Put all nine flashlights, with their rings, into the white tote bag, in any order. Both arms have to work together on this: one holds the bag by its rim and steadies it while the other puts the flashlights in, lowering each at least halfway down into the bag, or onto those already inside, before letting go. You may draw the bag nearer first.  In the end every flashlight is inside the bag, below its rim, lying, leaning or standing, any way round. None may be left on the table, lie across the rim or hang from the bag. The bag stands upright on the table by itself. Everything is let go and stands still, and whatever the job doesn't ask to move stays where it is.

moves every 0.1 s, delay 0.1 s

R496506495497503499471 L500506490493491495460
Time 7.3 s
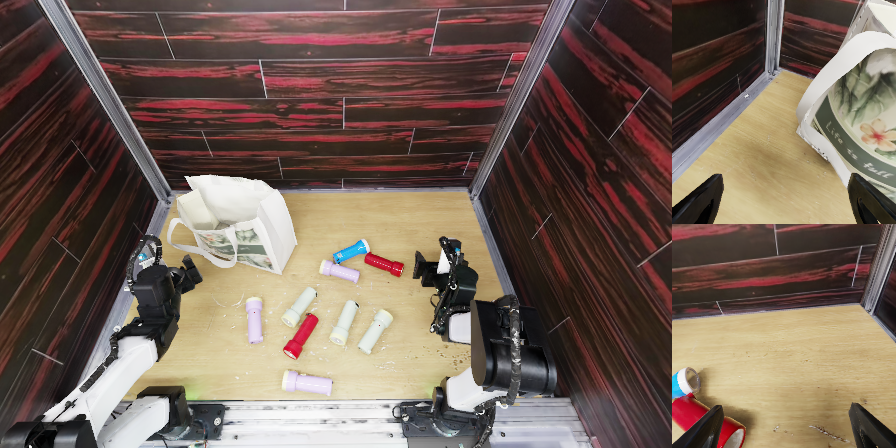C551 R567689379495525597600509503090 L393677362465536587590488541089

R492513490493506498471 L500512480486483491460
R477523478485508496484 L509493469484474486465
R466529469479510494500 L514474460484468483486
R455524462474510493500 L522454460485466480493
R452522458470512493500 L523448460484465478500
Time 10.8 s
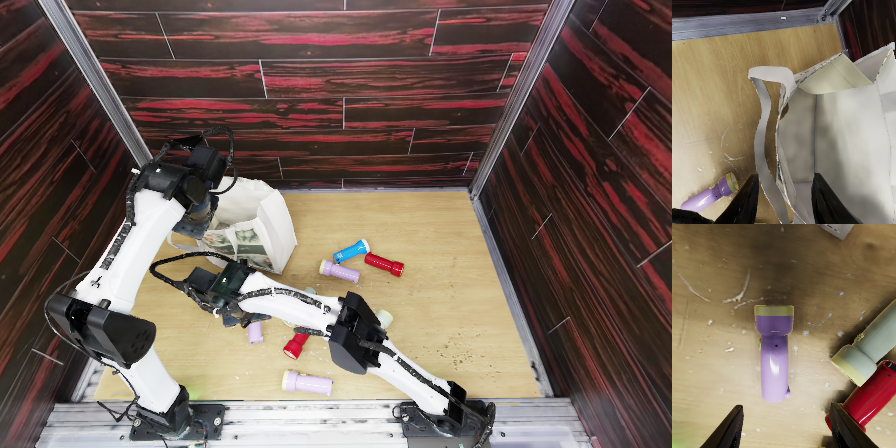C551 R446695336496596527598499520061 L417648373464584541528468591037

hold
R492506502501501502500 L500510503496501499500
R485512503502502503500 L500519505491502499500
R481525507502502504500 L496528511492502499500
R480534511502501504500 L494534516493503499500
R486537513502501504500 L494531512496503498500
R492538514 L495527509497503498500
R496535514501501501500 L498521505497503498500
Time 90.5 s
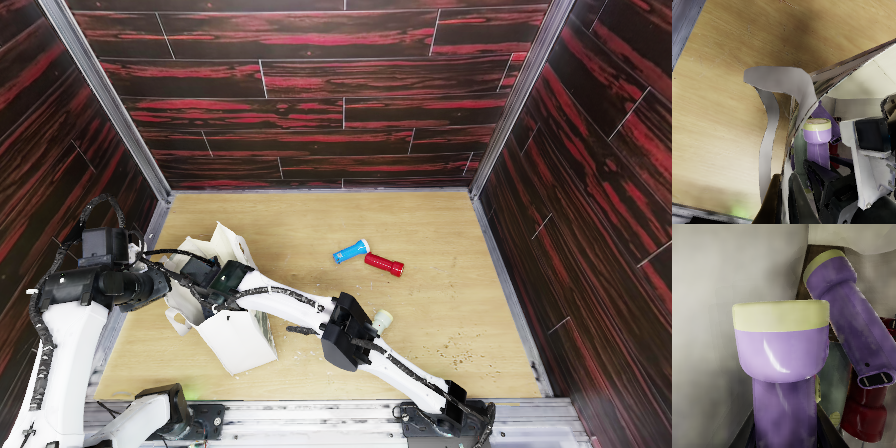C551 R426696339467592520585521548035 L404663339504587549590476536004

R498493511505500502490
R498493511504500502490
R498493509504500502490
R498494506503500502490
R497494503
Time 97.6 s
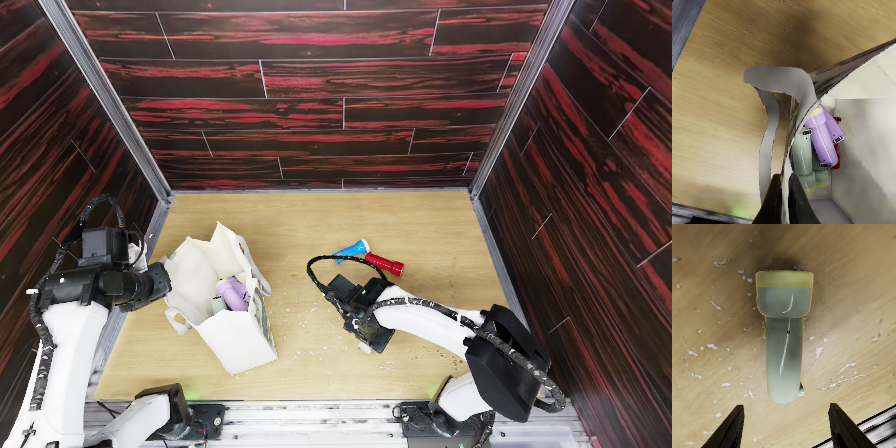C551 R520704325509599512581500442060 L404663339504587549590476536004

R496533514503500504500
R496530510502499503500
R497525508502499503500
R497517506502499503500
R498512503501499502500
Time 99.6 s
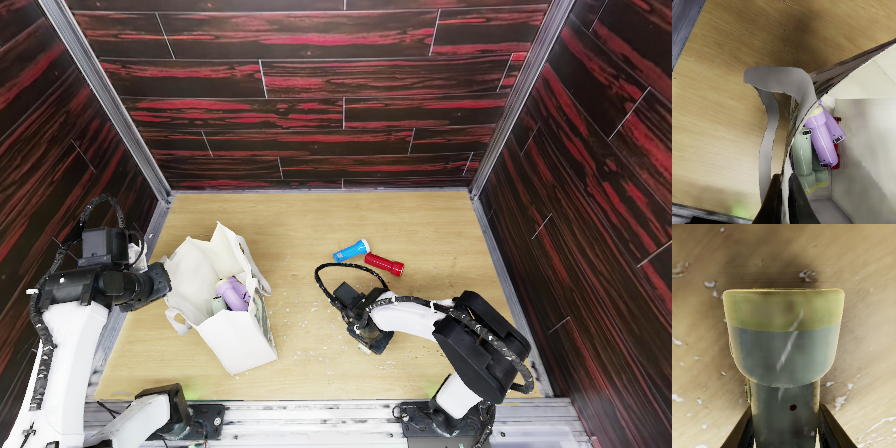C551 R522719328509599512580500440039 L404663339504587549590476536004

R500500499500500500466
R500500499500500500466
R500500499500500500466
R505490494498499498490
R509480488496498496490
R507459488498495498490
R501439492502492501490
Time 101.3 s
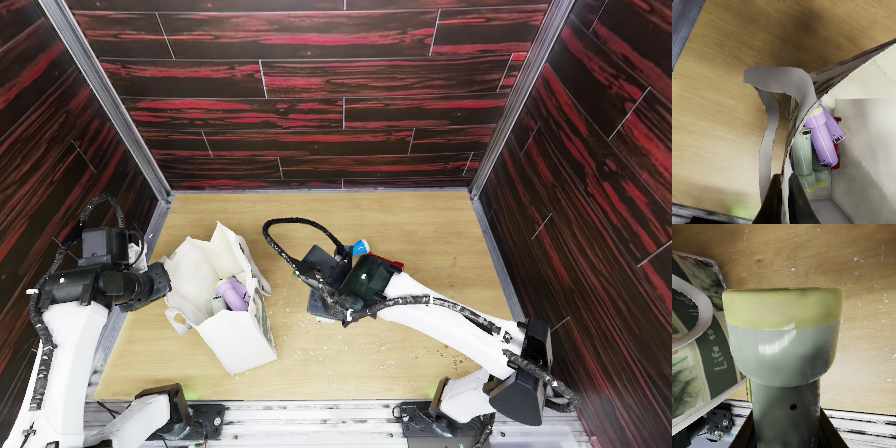C551 R490664329472591532595531495035 L404663339504587549590476536004

R426437510517473515490
R422438508517473517490
R414439507517473521490
R408439508518473525490
R409453510516476526490
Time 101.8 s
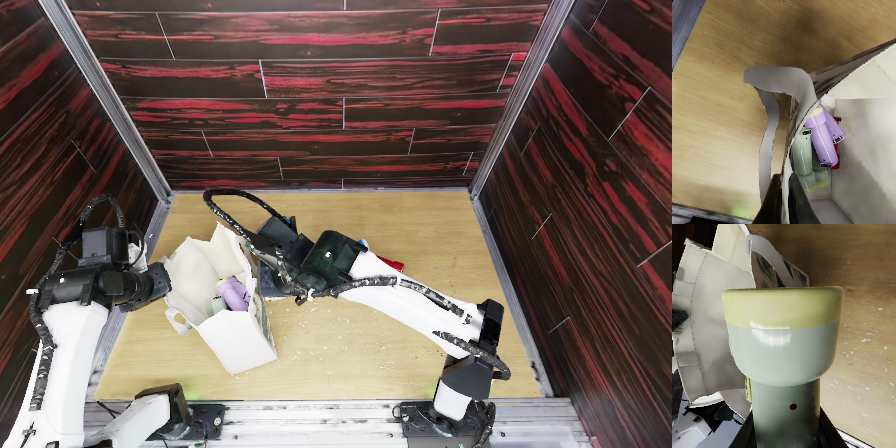C551 R462646333449580533586542530035 L404663339504587549590476536004

R411465510515479526490
R423491510510485517490
R433508509507491509490
R448521507504496499490
R461529505502499492490
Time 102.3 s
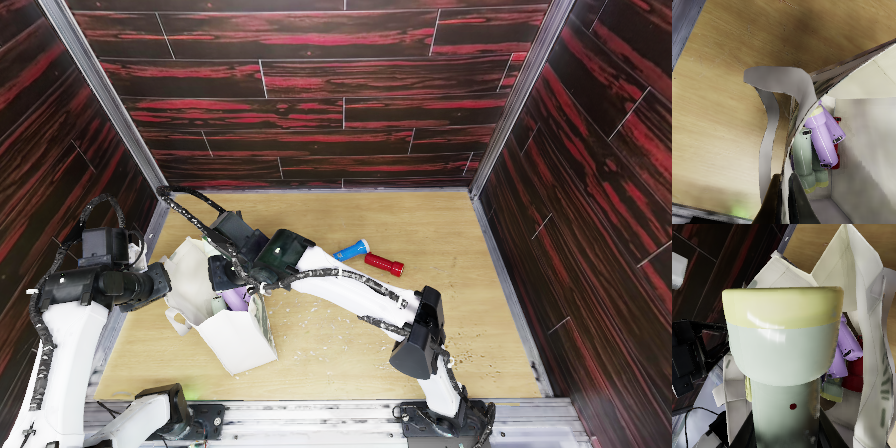C551 R435651338436572527574547548035 L404663339504587549590476536004

R473530504501499491490
R482533504502500490490
R490536504501500490490
R491536504502500491490
R493536503502499492490
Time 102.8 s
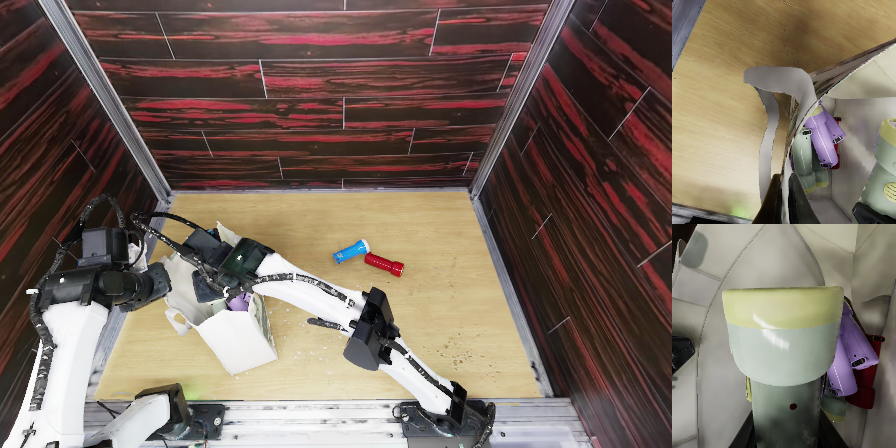C551 R426670340449583523580536548035 L404663339504587549590476536004

R493535503502499493490
R493530503502499495490
R493529503502499495490
R494524502502499496490
R495521502502499497490
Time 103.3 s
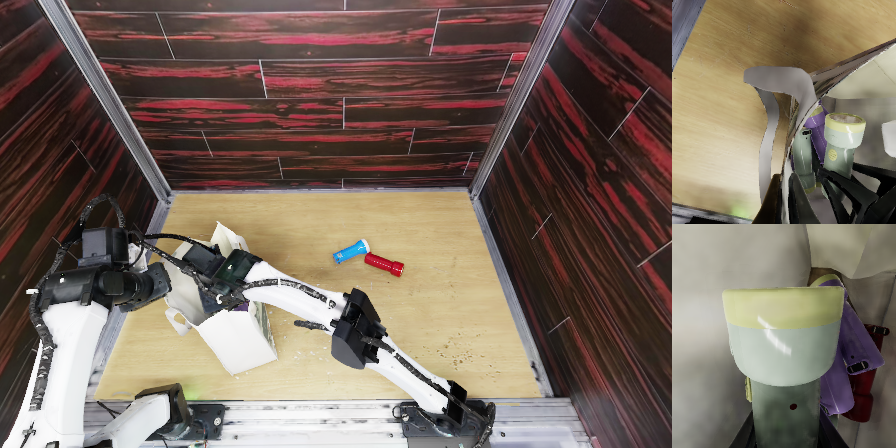C551 R426686340459589520584527547035 L404663339504587549590476536004

R494514503502499498490
R494511503502499499490
R494510504
R494507504503499500490
R493500504503500502490
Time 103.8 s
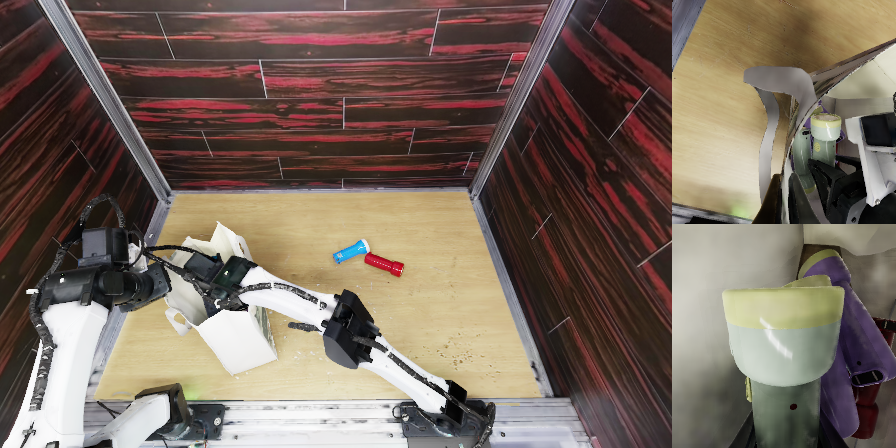C551 R427696340467593517585522548035 L404663339504587549590476536004

R492496504504500503490
R492493504504500503490
R492493505504500503490
R492492504504500503490
R492492504504500504490
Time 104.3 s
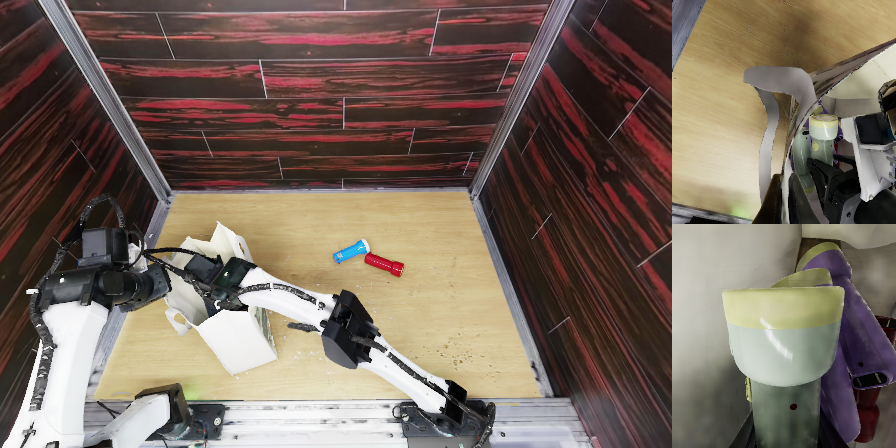C551 R428698340468593517585521548035 L404663339504587549590476536004

R493493504503500503490
R493494503503500503490
R494494501502500503490
R496497500
R497498499
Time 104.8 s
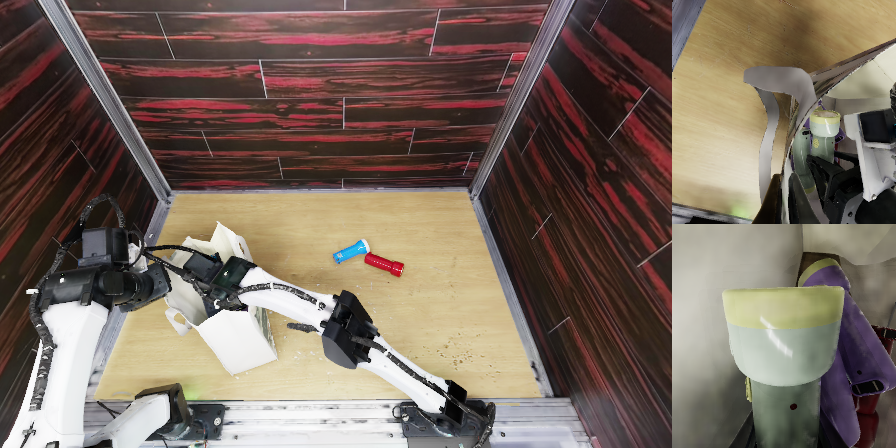C551 R426696341466592520585521548035 L404663339504587549590476536004

R499499498
hold
hold
R501498499
R500495500
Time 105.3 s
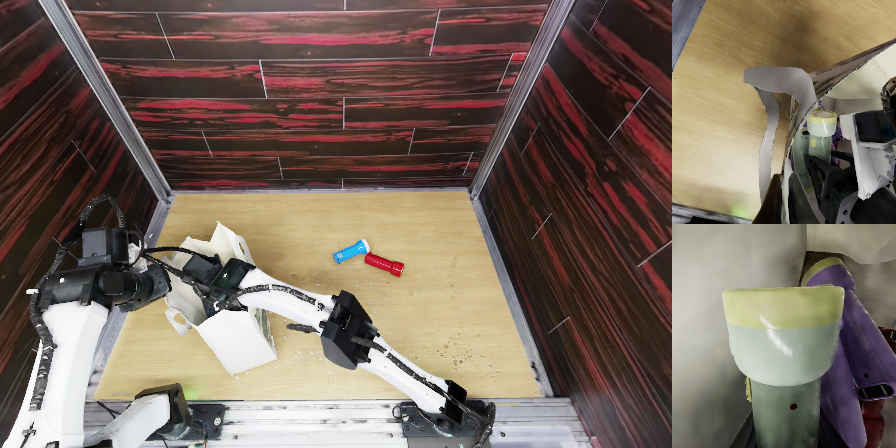C551 R426697341466592520585521549035 L404663339504587549590476536004

R500494500
R500495500
R500495500
R500495500500500501515
R500495500500500501515
R500495500500500501514
R501497500
R501498500
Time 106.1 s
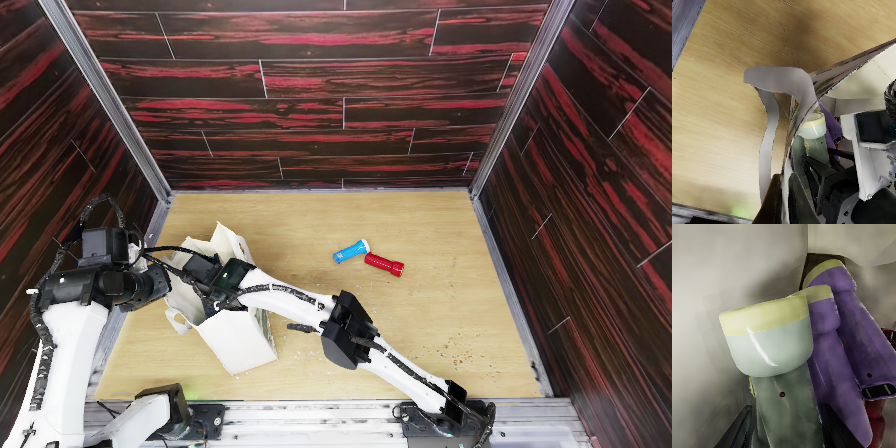C551 R425697341465591520585522549049 L404663339504587549590476536004

hold
R500490499500500502500
R498480499501501504500
R496464498502501508500
R494451498503501511500
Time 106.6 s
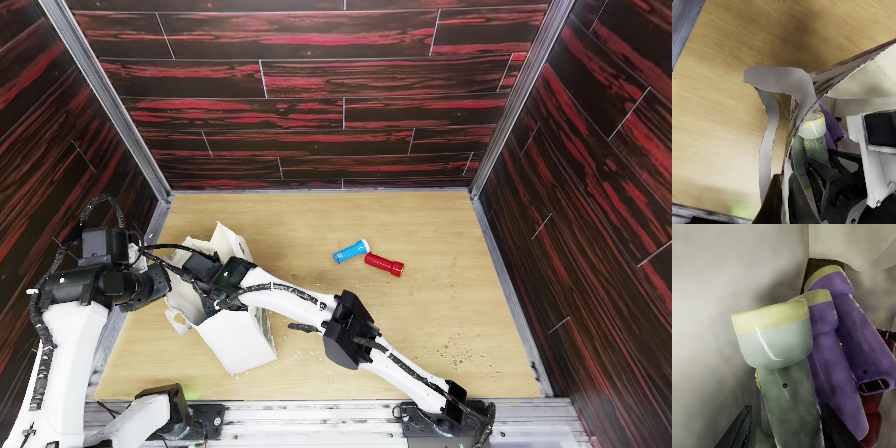C551 R425694341464591521584523549049 L404663339504587549590476536004

R492441497503501515500
R491437496503501517500
R493435495503502518500
R496438494502502517500
R508443498499508514500
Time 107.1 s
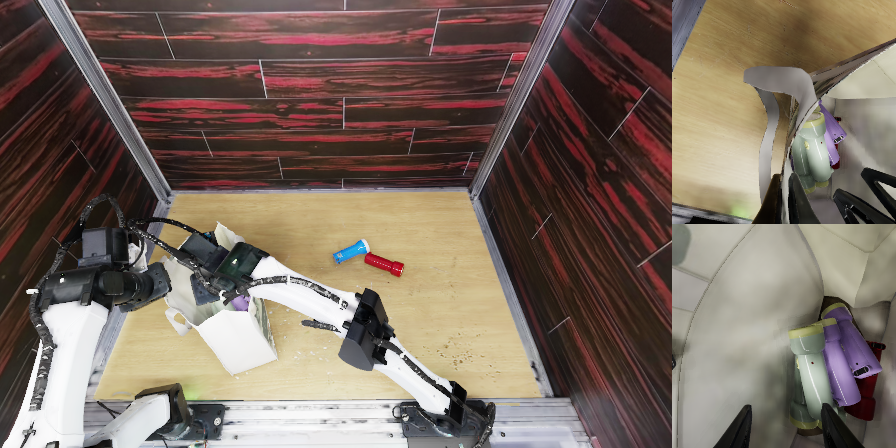C551 R424669341447581527579535549049 L404663339504587549590476536004

R517446502497513512500
R531450511495520511500
R543451520494525510500
R557462531492531506500
R567474541489536503500
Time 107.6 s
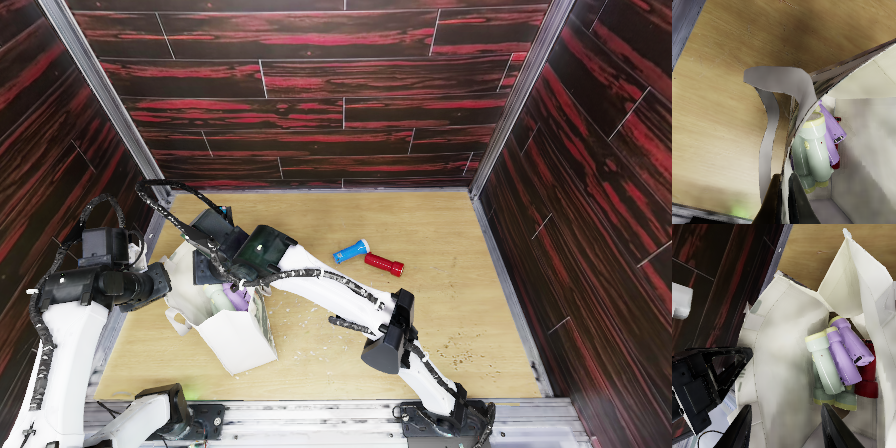C551 R433644341438571535578551535049 L404663339504587549590476536004

R570503547485538496500
R568524549483538492500
R562543548482535490500
R557555546481533489500
R552567543481530488511
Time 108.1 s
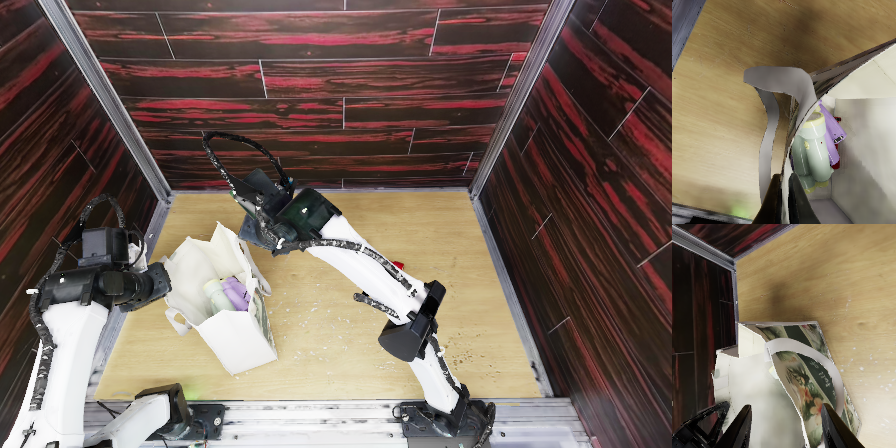C551 R458641360457577547584553490049 L404663339504587549590476536004

R550572541481529487511
R547579540480528487506
R546583539480528488500
R548589537480528488500
R550591535479528488500
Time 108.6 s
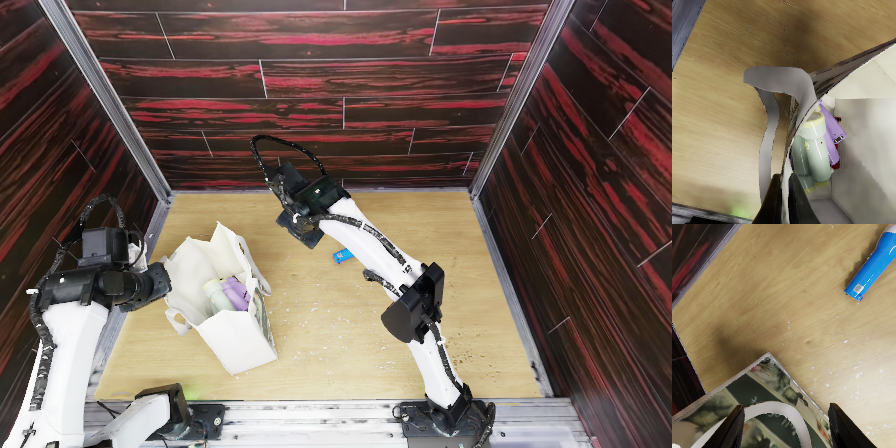C551 R478662376482589541578538451059 L404663339504587549590476536004

R548585533482527491500
R547581531483527492500
R544573524485525493500
R539566521486523495500
R532558515488519496500
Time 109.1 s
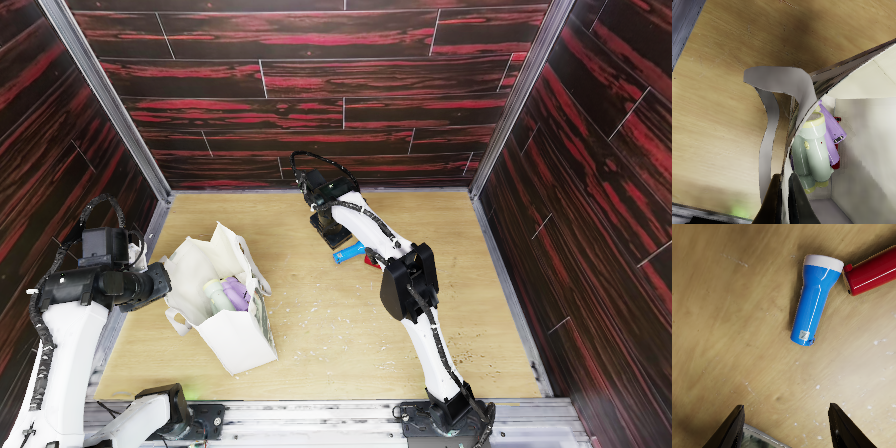C551 R497686389501596527560521423059 L404663339504587549590476536004

R528552510489517496500
R520544505490512496500
R515539501491509496500
R509532498492505497500
R507526497493504497500
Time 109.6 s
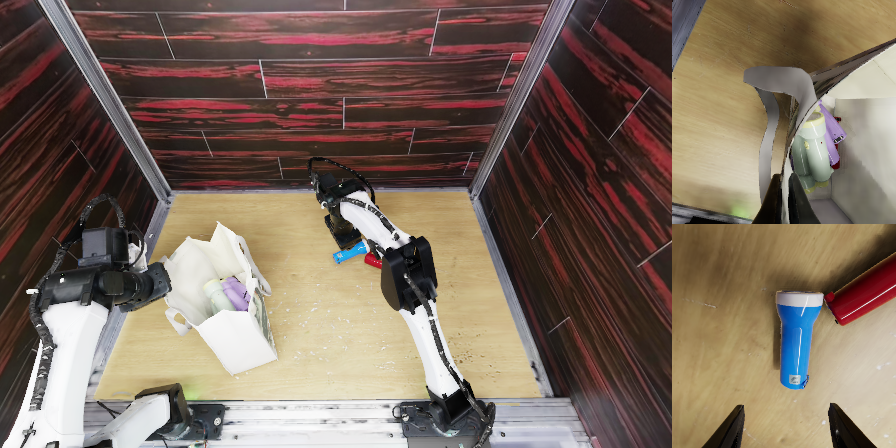C551 R505696394506598520547515413059 L404663339504587549590476536004

R506524496493503497500
R506524496493502497500
R506524496493502497500
R506524497493502497500
R505521497494502497500
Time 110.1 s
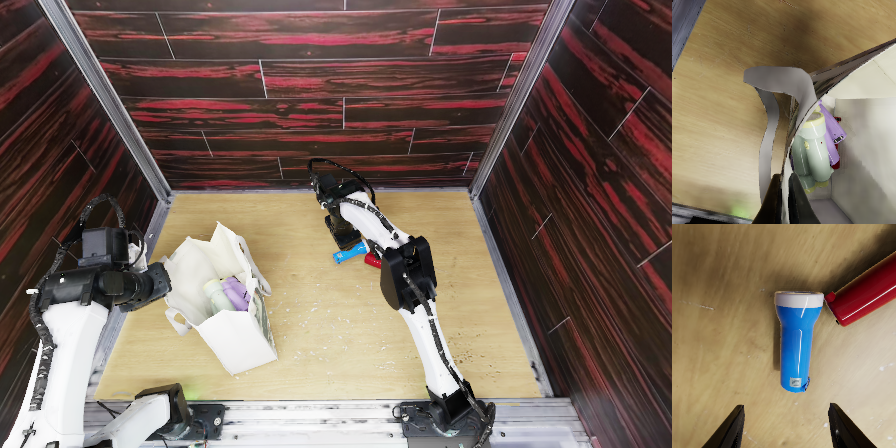C551 R506698394506598519545515412059 L404663339504587549590476536004

R504513497496501498500
R503503497
R501496498
R501496498
R501496498
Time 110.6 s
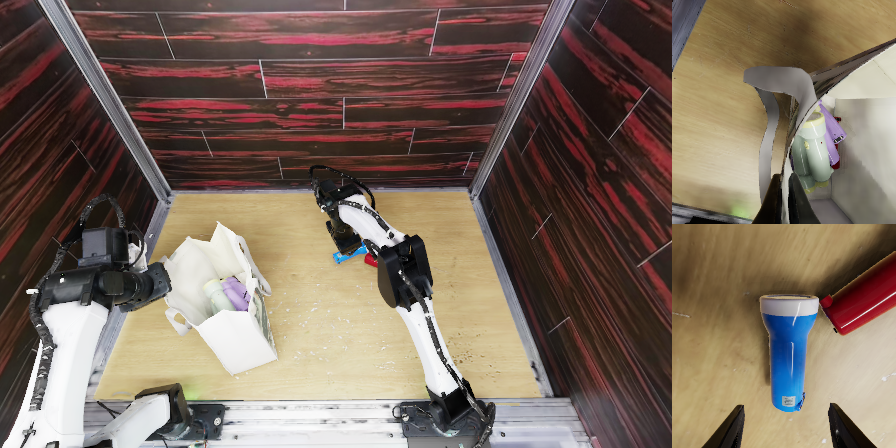C551 R507704394509598515545510411059 L404663339504587549590476536004

R500496499
R500497500
R500497500
R500496500
R500497500
R500497500
R500497500
R500497500
R500497500
R500497500
R500498500
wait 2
